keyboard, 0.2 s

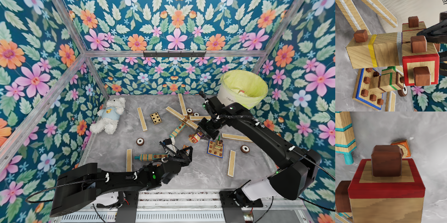R 168 599 315, -37 93 6, 70 32 -64, 31. L 101 619 242, 63 27 73, 50 -86 -12, 50. Camera 799, 0 78 62, 100 0 0

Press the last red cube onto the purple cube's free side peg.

R> x4 L> d6 f2 w4 x1
